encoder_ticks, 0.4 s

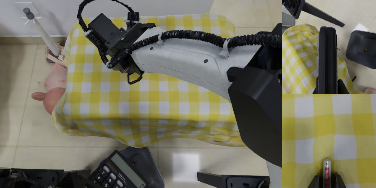R joints 51 128 93 -36 24 48, 360 29 14, 50 -3 -87, -2 -100 2, 24. L joints -96 43 29 -37 -7 52, -3 78 105, 5 -64 -77, -55 63 -55, 20. Camera 64 -8 544, 33 3 -94, 3 -100 -2
2627,3505,3103,1635,2319,2596,24,958,2536,2375,1629,1973,2644,20

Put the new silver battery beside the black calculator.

2626,3496,3105,1621,2306,2598,25,1127,2485,2369,1623,2075,2781,0
